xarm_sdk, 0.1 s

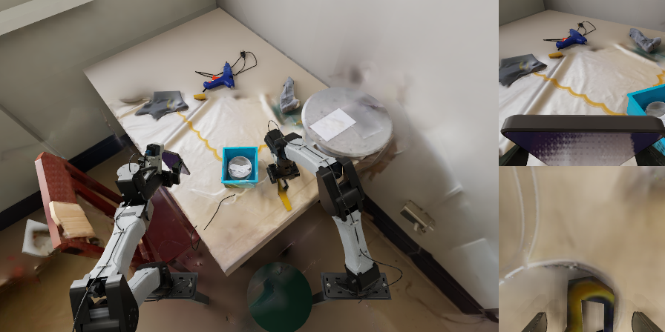R 387 -95 18, -1 0 -100, 29 -96 0, 66. L 363 295 218, 92 -25 -31, -27 -96 -3, 85. Camera -100 7 960, 50 2 -86, 0 -100 -3
right.set_servo_cartesian([386.7, -95.5, 18.3, -179.9, 0.5, 16.9])
right.set_gripper_position(605)
left.set_servo_cartesian([362.8, 295.3, 217.6, -174.6, -71.6, -20.8])
left.set_gripper_position(784)

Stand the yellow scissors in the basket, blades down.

right.set_servo_cartesian([387.6, -95.6, 9.0, -180.5, 1.1, 16.6])
right.set_gripper_position(610)
left.set_servo_cartesian([362.7, 295.1, 217.5, -174.7, -71.6, -20.8])
left.set_gripper_position(642)
